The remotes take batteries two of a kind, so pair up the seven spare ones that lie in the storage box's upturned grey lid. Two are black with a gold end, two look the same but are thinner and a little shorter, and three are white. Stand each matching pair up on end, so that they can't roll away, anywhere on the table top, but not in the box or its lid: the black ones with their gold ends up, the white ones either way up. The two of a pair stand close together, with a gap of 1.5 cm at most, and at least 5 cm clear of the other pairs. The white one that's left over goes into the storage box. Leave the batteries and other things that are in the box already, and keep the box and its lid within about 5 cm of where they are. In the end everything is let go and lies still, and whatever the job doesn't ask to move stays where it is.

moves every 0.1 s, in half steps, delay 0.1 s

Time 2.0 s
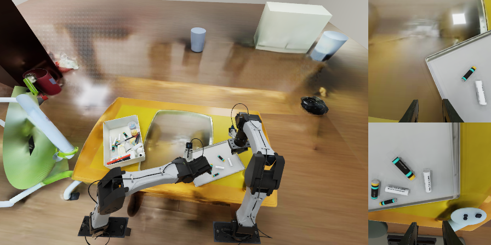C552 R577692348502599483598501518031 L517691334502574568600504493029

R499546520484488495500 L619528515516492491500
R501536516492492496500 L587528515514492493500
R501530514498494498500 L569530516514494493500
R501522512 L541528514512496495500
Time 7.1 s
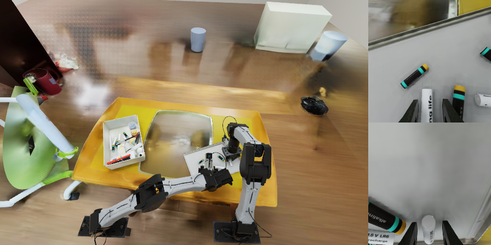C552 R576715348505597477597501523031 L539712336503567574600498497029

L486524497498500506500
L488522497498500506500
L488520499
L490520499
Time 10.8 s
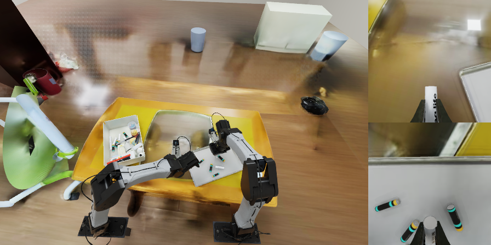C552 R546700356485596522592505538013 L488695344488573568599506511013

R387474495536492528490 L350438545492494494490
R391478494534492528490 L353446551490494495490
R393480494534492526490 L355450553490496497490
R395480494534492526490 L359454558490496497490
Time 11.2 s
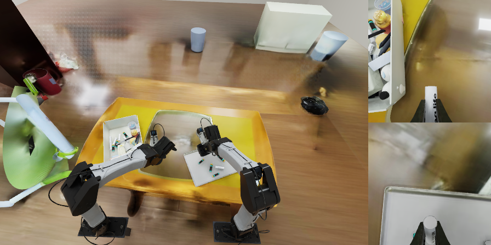C552 R526699360470585543588507547013 L460689354481576562597507521013

R397480494534492526490 L361456562490496497490
R402480496535494524490 L366458570490496497490
R404482498535494522490 L370452578490496497490
R408492499533496520490 L379444591494496494490
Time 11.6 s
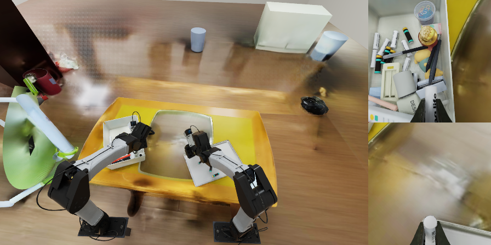C552 R505694361453566559582508557013 L434687364473581553594510532013

R412508503529496516490 L381454597492496496490
R416526501527496512490 L379466595488494497490
R416526503529496512490 L377470597490492499490
R416528505529496514490 L389504593492490498490
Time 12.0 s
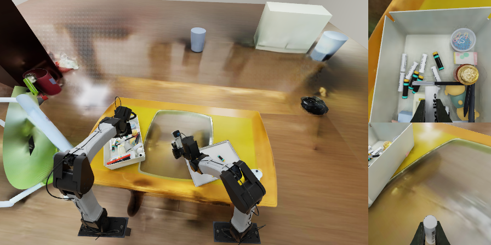C552 R486691364441543568577505564013 L411685379468585542590515540013

R418534507531496514490 L401538586492488498490
R440544509525498511490 L435572558492492498490
R459544512523500509490 L462586540496496496490
R483538513516502503490 L484568529
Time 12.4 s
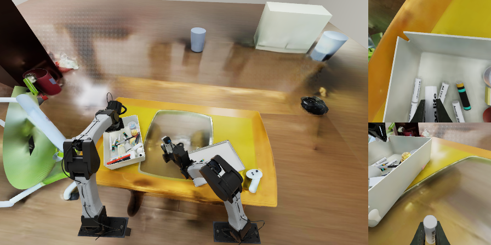C552 R473699364434527571574502568013 L398698390463586534587518547013

R497538512510504499490 L489560517
R500528508506504498490 L488554505
R500520508506504500490 L488548503
R500508508506502500490 L492532500
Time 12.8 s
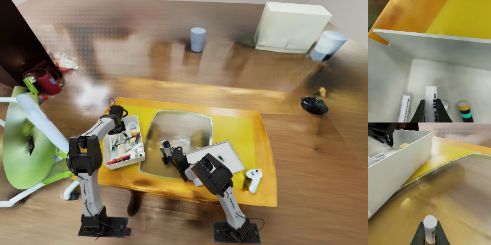C552 R472706364435525571574500567013 L397708393463586535586518547013

R500504508 L494520502
R502502506 L496506502
R502502506 L496500502
R504502506 L496498502
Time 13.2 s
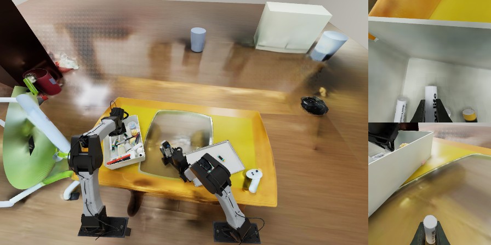C552 R472707364435524572574500567013 L396711393463586535586518547013

R504502504 L494498502
R504502506 L496498502
R504502504 L496498502
R504502504 L496498502
R504502506 L496498502
R504502504 L496498502
R504502506 L496498502
R504502506 L498496502
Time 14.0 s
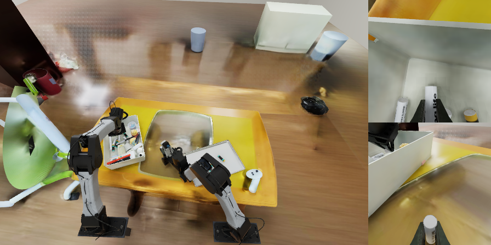C552 R472707364434524572574500567013 L396711393464587535587517546013

R504502504 L500496502
R504502504 L502496502
R504502506 L502494502
R504502504 L500494502
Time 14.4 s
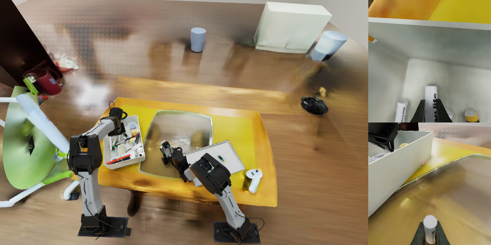C552 R472707364434524572574499568013 L396711393465587535587516546013

R504502504 L500494502
R504502506 L500494502
R504502504 L500494502
R504502504 L500494502
R504502506 L500494502
R504502504 L500494502
R504502504 L500496502
R504502504 L500496502
R504502506 L500496502
R504502506 L500496502
R504502504502502500540 L500496502502500500514
R504502504502502500540 L500496502502500500512
R504502504500502500529 L500496500502500500509
R504498504 L500496500
R504496506
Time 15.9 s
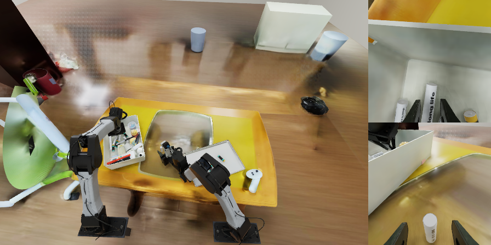C552 R472707364435524572574499568054 L396711393465587536587516546025

R504496506
R504496504
R504496504
R506472502 L502490498
R510448497 L502484496
R514424495502504498500 L504478496
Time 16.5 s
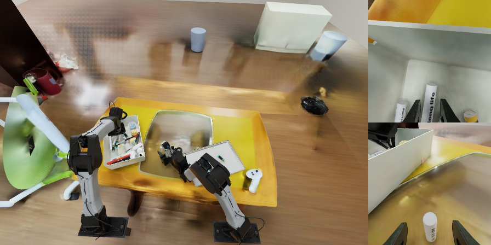C552 R472709364435527571574499568054 L396711393465587536587516546025

R516392493506504498500 L504470494
R545386485505508476500 L508456494
R577396473499510452500 L510438495
R612418465498508434500 L512420499508500502500
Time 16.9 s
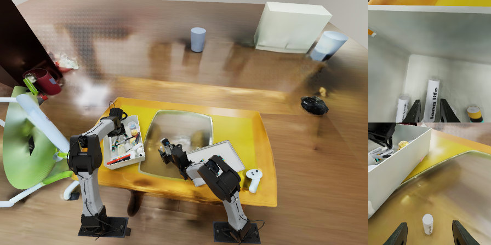C552 R478700361442543569574493567054 L396712390466589531587518545025

R634432468500504428500 L514406507512500501500
R650460469493498422500 L513400513514500501500
R661478475487496421500 L515400513514500501500
R653474479484488425500 L517402511514500501500
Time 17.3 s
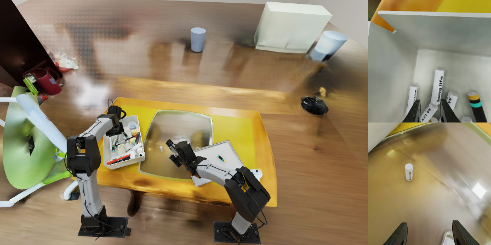C552 R501699350469575559564471571054 L396704388466589530587519545025

R643458486484482431500 L521404509514500501500
R639454486478474437477 L520406505514498501500
R641460484471470442477 L520406501516498501500
R643468482463464448489 L518408495516498501500
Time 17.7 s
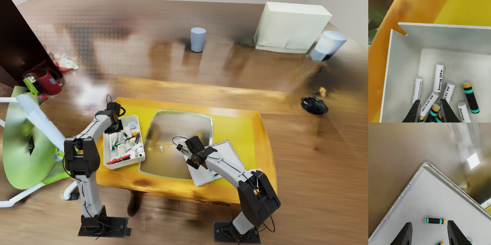C552 R526698343498593536544469584032 L398697387466589530588519544025

R641476480457460452500 L517410489514498501500
R627496481454460461500 L517420485514498501500
R611512481454460467500 L517432483512498501500
R583526487461464476500 L515446479510498501500
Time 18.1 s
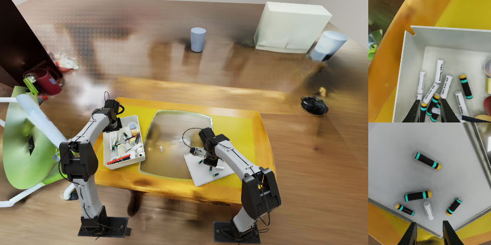C552 R548697338516598509524487596032 L399688385466588534588517545025

R562532490467470482500 L512462473506498502500
R536536496479478489500 L511474475
R522536499490486495500 L511478479
R514526497496494498500 L509476485
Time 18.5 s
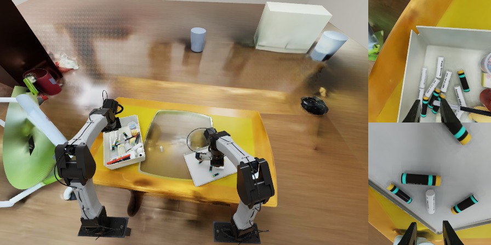C552 R554703338522597498512499599032 L399686382466588534588516545025

R516524491 L509476487
R515520485494500496500 L509476489504498502500
R515514485494500496500 L510476491504498502500
R515510487 L510476493504496502500
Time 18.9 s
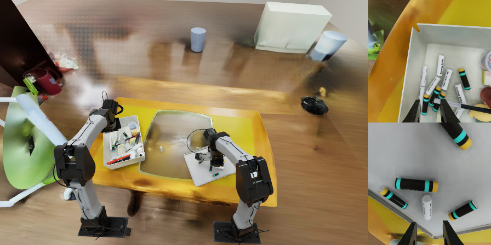C552 R554705338522597498511499599032 L399686381466588534588516545025

R515508487 L510478493504498502500
R513508487 L510476493506498502500
R513508487 L508476496506498504500
R513508487 L508476496506498504500
R513508487 L508476496506498504500
R513508487 L508476496506498502500
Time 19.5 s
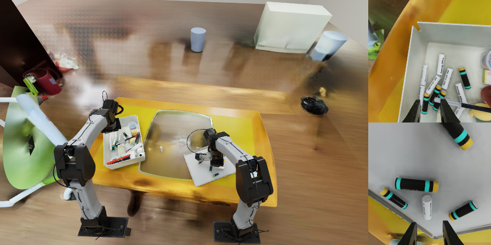C552 R555706338523597498510500599032 L400686381466588534588517545025

R513508489 L508476496506498502500
R510504493 L508476496506498502500
R504502496 L508476496506498502500
L508476496506498502500
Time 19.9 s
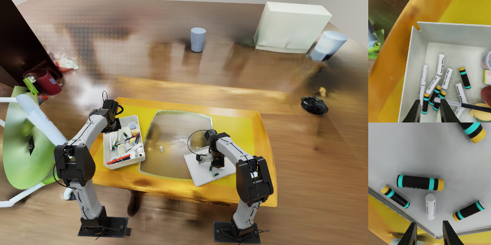C552 R556706337523597496511501599032 L400686381466588534588516545025

L506478498504498502500
L504488498
hold
hold
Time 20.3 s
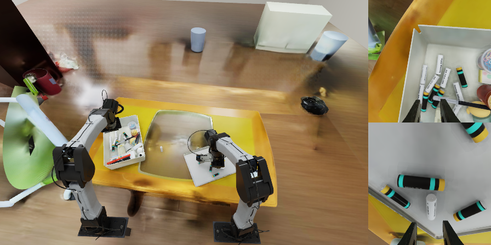C552 R556707337524597496511502599032 L401683381466587536587516546025

hold
hold
hold
hold
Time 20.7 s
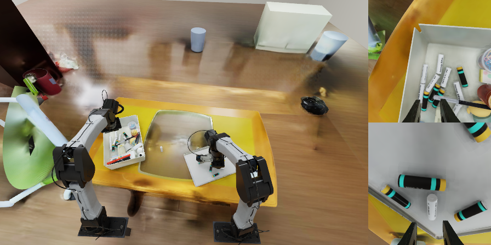C552 R556707336524597496511502599032 L401683380465587535587516546025

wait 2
R502514504 L500498504
R504546504 L500498504
R506560502 L500498504
R508548492494498498500 L500498504
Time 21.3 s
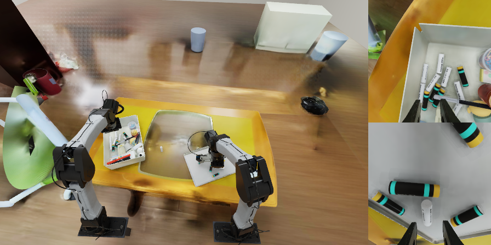C552 R556712338523597499511499599032 L401683380465587535587517546025

R506524492494498498500 L500498504
R502506498 L500498504
hold
hold
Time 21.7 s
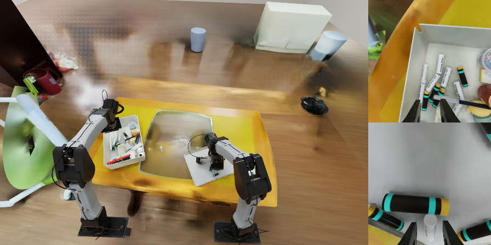C552 R557714337523597497510501600032 L401683380465587535587516546025

hold
hold
hold
hold
hold
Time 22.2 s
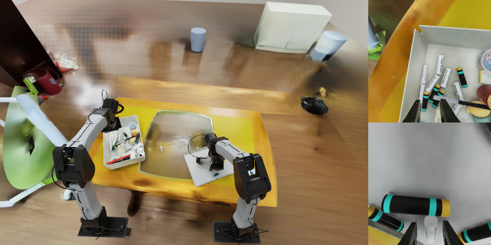C552 R557715337524597496510501600032 L401683381465587536587516546025

hold
hold
R500500502500500500469
R498500502500500500469
R498498502500500500488
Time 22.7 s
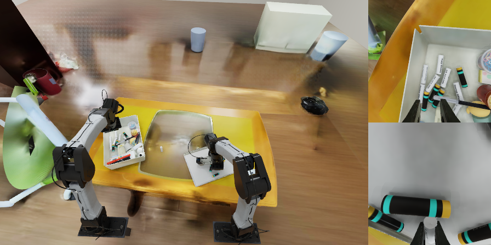C552 R557715337524597496510502600013 L401683381465587536587516546025

R498498502500500500488
R498498502500500500488
R496470508504500502490
R495442514506502504490
R487420521513506515490
R481408523522510527490
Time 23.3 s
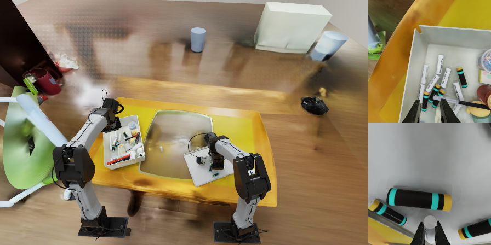C552 R557711337524597495510503599013 L401683381465587536587516546025

R432400530533518548490
R382398537542524566490
R340416539543528580490
R318434535539530586490
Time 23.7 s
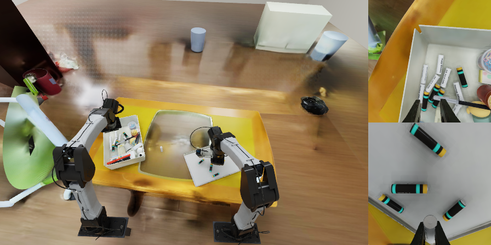C552 R546699345500599515521485597013 L401683381465587535587516546025

R313452515529530586490
R320466499519530587490
R324464498517532587490
R328456500517532587490
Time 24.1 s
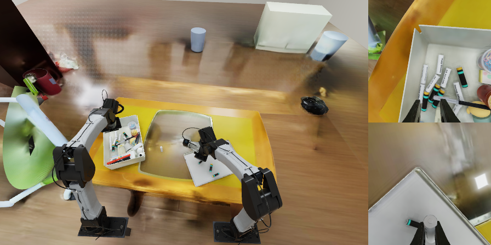C552 R517695354463583541541474588013 L401683381465587535587516546025

R334454502517532585490
R342458501513530583490
R358492504508530576490
R374532507502530568490
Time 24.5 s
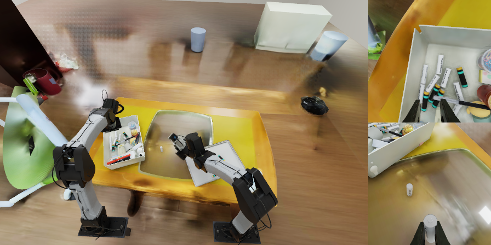C552 R487683359436545562560480577013 L401683381465587535587516546025

R422570503495528550490
R462580498494524540490
R492574496494520528490
R502568496493514518490
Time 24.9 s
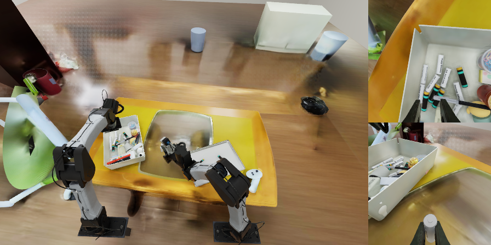C552 R476693360434525571572493569013 L401683381465587535587516546025

R504560494493508510490
R497550490494504506490
R495536488494502504490
R495526486
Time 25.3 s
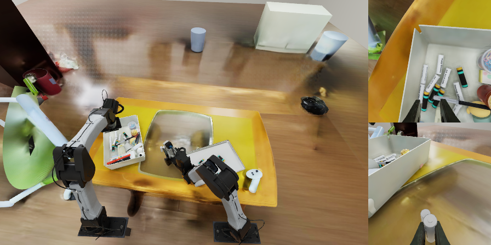C552 R477702361436524573575496566013 L401683381465587535587516546025

R493512486
R493506486
R493502486
R493500486
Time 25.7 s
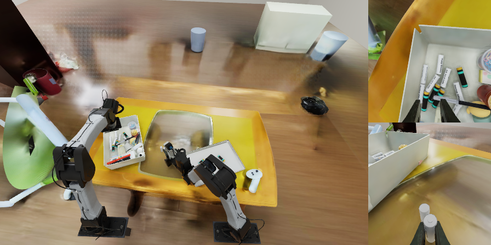C552 R477703361437524573575497566013 L401683381465587535587516546025

R493502486
R493502486
R493502486
R493502486
R493502486
R493500488
R496500494
hold
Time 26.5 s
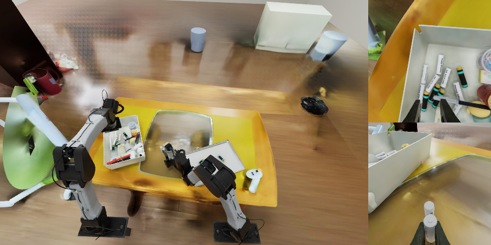C552 R476704360436524573575498567013 L401683381465587535587516546025

hold
hold
R498504500
R496518502
R494526504
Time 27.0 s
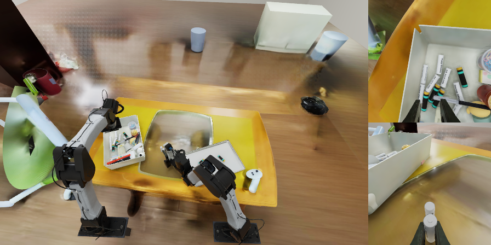C552 R476704360436523573575499566013 L401683381465587535587516546025

R496520504
R494500506
R494500506
R494500506
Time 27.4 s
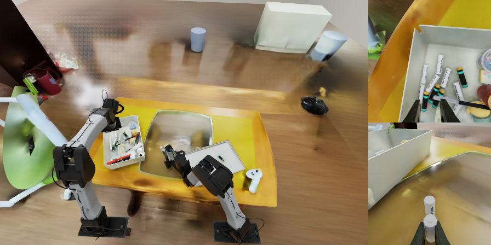C552 R476707360436524573575499566013 L401683381465587535587516546025

R494500506
R494500506
R496500504
R496500502
hold
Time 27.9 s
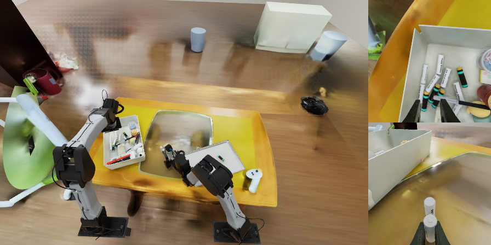C552 R476707360436524573575499566013 L401683381465587535587516546025

hold
R498500502500500500540
R498500502500500500540
R498500500500500500529
R498494502
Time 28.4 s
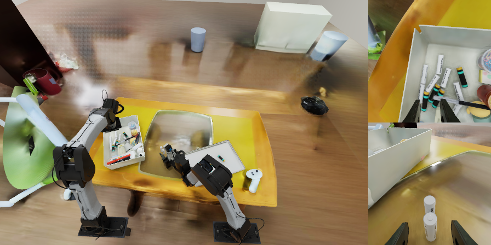C552 R476708360436524573575499566052 L401683381465587535587516546025

R498492502
R498492502
R498492502
R500470498
R504448496
R508420494
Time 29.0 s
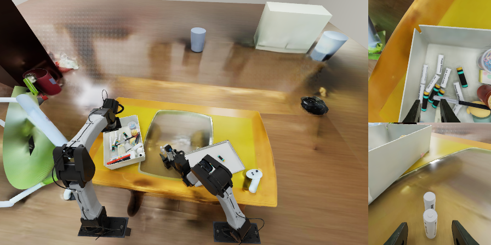C552 R476710359437529572575499566053 L401683381465587535587516546025

R510388493508500508500
R553384485502498502500
R595398478494498494500
R633426480492498492500
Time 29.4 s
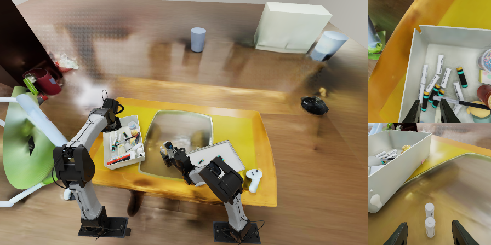C552 R482698357438534571575499566053 L401683381465587535587516546025

R648446487496496494500
R651480479491492490500
R647498471489488487500
R640492470491486488500
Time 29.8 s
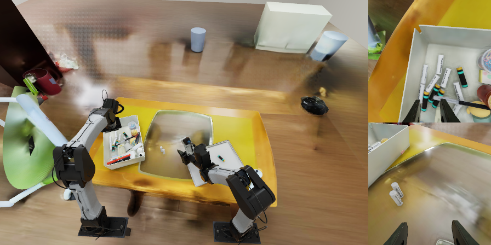C552 R510694357444544570579501562053 L401683381465587535587516546025

R636484470495484490500
R634484468495482490478
R632488468495480490478
R630488468497478490489
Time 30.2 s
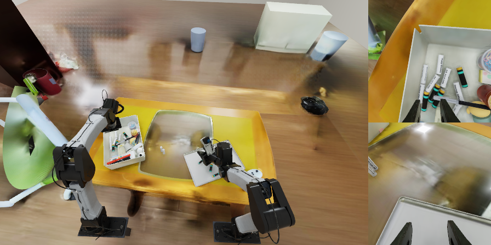C552 R537697354449558564580504560032 L401683381465587535587516546025

R629476478503476490500
R610466494513476489500
R594466501519476489500
R562494500516476491500
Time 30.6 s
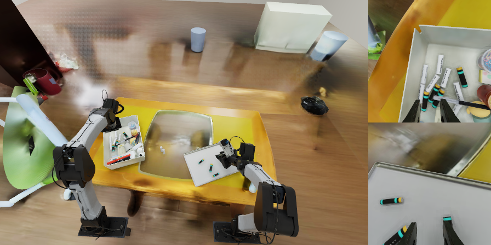C552 R560698351451566558579505561032 L401683381465587535587516546025

R542522498512480493500
R516528499510482497500
R504526498510488499500
R498516500510490501500
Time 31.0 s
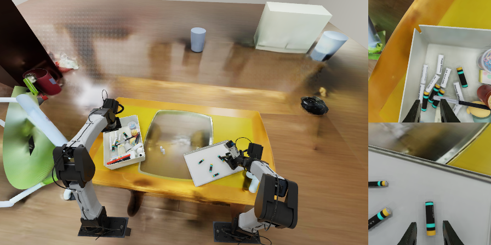C552 R566704351451567556575500566032 L401683381465587535587516546025

R496514492506492504500
R493512486502494506500
R493508484502496506500
R495504484502496506500
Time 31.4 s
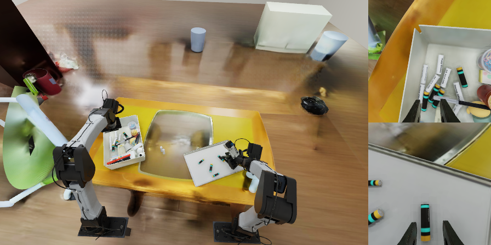C552 R566705352451566556574499567032 L401683381465587535587516546025

R495504484502496506500
R495502486502496506500
R495502486502496506500
R495502486502496506500
R493502486502496506500
R495502486502496506500
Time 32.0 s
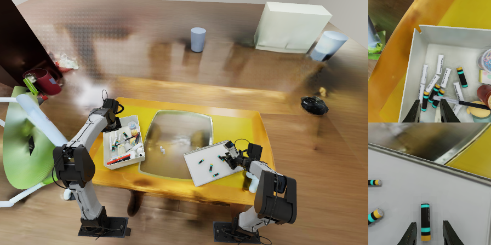C552 R566705352450566556574499567032 L401683381465587535587516546025

R495500490502496504500
R496498492
R496498492
R496498492
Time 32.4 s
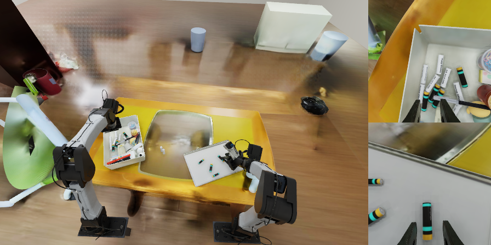C552 R566706351450566556574499567032 L401683381465587535587516546025

R496498492
R496498492
R496498492
R498498494
R500496496
R500496500
